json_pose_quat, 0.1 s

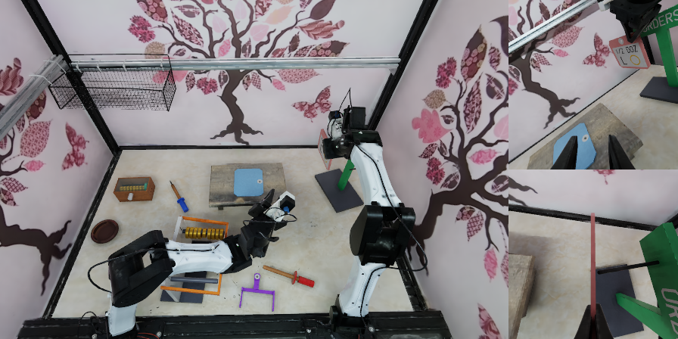R 508 -336 239, 64 4 -77, 12 -99 5, 4. L 330 -130 219, 93 -36 -2, -32 -81 -49, 29. Camera -124 -51 889, 64 -2 -77, -2 -100 0
{"right": {"position": [0.508, -0.336, 0.239], "rotation": [0.003, 0.937, 0.067, 0.342], "gripper": 0.004}, "left": {"position": [0.330, -0.130, 0.219], "rotation": [0.052, -0.645, 0.304, -0.699], "gripper": 0.029}}

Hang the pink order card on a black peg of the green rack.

{"right": {"position": [0.507, -0.338, 0.240], "rotation": [0.003, 0.937, 0.074, 0.341], "gripper": 0.000}, "left": {"position": [0.330, -0.129, 0.219], "gripper": 0.030}}
